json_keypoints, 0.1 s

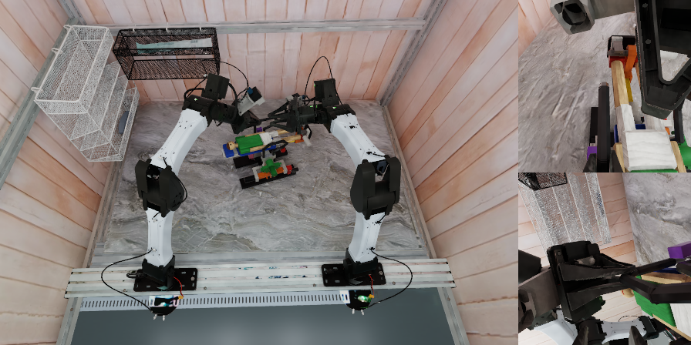R 439 -54 269, 9 96 -25, -25 -22 -94, 30. L 457 -5 237, 19 -79 -59, -96 -27 5, 9. Camera -148 -5 966, 49 0 -87, -2 -100 -1
{"right": {"points": [428.6, -170.2, 299.2, 445.4, -49.0, 292.6, 433.2, -59.9, 245.9]}, "left": {"points": [434.0, 89.3, 307.5, 443.5, -9.1, 238.0, 470.9, -1.3, 236.6]}}

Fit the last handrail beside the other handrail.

{"right": {"points": [427.6, -170.1, 302.1, 444.2, -48.8, 296.0, 432.1, -60.0, 248.5]}, "left": {"points": [427.9, 92.6, 315.4, 445.9, -6.9, 250.0, 465.1, -1.3, 249.8]}}
